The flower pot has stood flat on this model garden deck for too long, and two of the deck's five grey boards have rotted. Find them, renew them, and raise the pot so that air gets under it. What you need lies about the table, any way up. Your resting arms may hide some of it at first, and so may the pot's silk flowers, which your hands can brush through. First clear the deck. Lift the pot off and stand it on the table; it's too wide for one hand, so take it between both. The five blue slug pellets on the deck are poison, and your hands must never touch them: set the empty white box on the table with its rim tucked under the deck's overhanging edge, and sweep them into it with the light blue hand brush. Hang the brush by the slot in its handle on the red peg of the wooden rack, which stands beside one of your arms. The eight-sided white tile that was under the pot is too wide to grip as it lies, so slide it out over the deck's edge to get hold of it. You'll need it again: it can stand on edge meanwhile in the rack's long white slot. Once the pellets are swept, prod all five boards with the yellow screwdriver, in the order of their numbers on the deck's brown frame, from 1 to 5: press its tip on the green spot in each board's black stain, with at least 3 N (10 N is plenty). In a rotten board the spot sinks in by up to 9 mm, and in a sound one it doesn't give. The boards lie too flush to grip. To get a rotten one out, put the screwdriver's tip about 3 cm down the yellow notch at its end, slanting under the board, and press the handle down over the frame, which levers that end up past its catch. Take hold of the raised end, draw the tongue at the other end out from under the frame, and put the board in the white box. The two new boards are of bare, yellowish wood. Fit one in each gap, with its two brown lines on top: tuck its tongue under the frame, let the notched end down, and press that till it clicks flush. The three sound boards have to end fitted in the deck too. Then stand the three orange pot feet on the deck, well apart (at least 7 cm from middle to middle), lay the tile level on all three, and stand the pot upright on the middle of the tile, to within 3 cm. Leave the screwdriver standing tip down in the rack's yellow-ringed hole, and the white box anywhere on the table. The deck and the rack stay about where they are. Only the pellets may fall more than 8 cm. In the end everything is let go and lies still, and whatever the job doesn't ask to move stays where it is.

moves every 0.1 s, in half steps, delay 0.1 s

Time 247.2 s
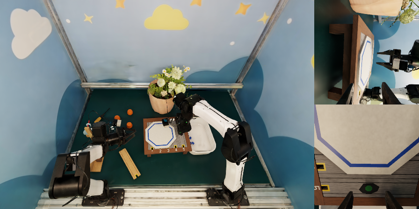C550 R535692357485599498491500600048 L473691352587523543521403509038

L524484509512502483500
L520486506511502486500
L519488507510502489500
L517494503508502489500
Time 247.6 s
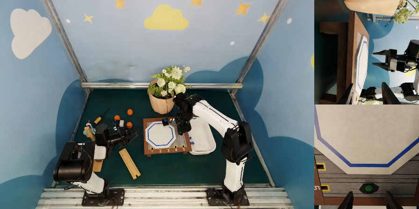C550 R535692357485599498491500600048 L476692353589515542513401508038

L518498500507502490500
L518498500507502490500
L513494500507502492500
L509490500506500495500
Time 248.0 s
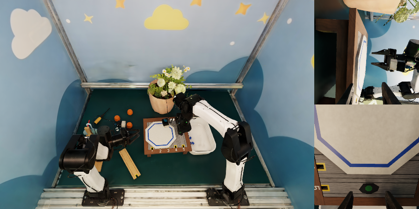C550 R535692357485599498491500600048 L478694353590511541509401508038

L504486500508498498500
L504490500506500499500
L504494500
L504494500
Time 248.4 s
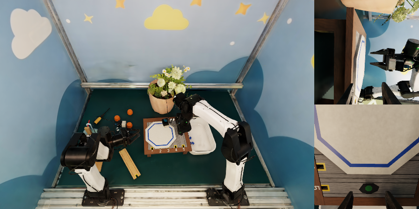C550 R535692357485599498491500600048 L478693353591510541507401507038

L504496500
hold
hold
hold
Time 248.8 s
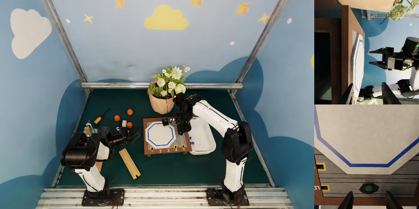C550 R535692357485599498491500600048 L479692353591508541507400505038

hold
hold
R498522501 L500518500
R496546500502500499500 L500534500
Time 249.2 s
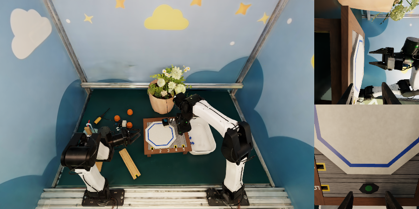C550 R535692357485599498491500600048 L479692353591508541507400504038

R496548500 L501548502
R495538503 L501548502504500498500
R493520512507502501500 L502524504508500498500
R493514512507502501500 L501502502511500499500
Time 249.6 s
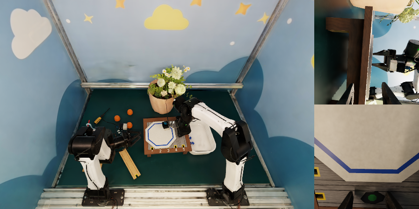C550 R535698357486599497492502600048 L479701353591510541507401509038

R494516507 L502484504513502499500
R495516504 L499486503509502500500
R487516501 L501492502
R480514500 L500494500
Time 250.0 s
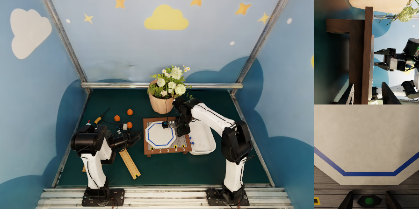C550 R535699358486599498492501600048 L479701353591508541507400506038

R471514498 L500494500
R464512499 L500494500
R450512497 L500494500
R442512498 L500496500
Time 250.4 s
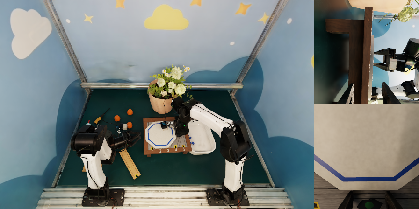C550 R533700357487599499493500600048 L479701353591508541507400505038

R437512497
R431512495
R429512494
R426512493
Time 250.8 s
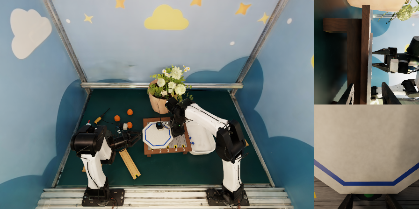C550 R528700357489599499493500600048 L479700353591508541507400504038

R442512494499500507500
R456512496499500507500
R474494497499500507500
R484478499499498507500
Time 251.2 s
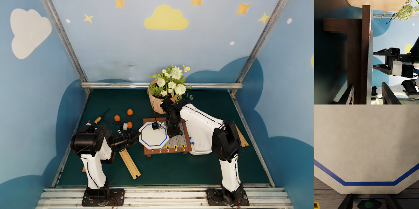C550 R522700357490599499493500600048 L479701353591508541507400504038

R485476500501498506500
R487466500501498506500
R492464497
R496464495
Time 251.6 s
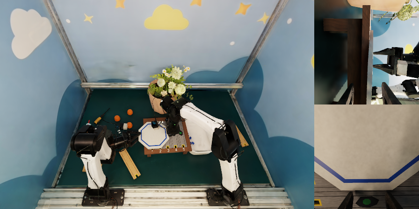C550 R521697357488599500493499600048 L479701353591508541507400504038

R497470495
R498474492
R498474492
R497474495
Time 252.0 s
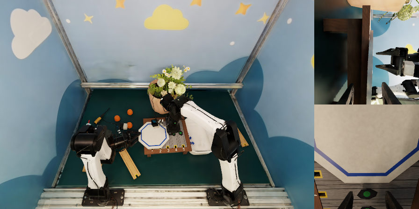C550 R521693357488599500493500600048 L479701353591508541507400504038

R496472497
R496476497
R496484495
R496490495
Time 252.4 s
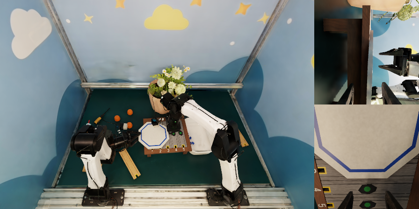C550 R521690357488599500493500600048 L479701353591508541507400504038

R494492496
R495492498
R495492498
R496492500
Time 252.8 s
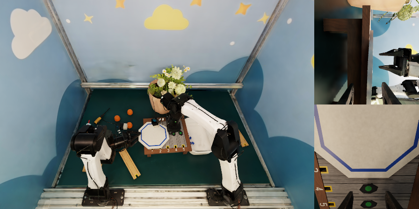C550 R521690357488599499493500600048 L479701353591508541507400504038

R496492500
R498494501
hold
hold
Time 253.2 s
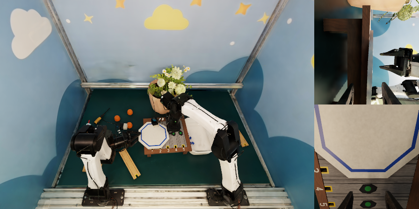C550 R521690357487599499492500600048 L479701353591508541507400504038

hold
R528494509504510498500 L507500501497498499500
R558490519504520494500 L514500502
R571486524506524493500 L518500505496498500500
R556486520506520493500 L511500506
R532492507504512494500 L503500507
R514498498502506495500 L501498506497496499462
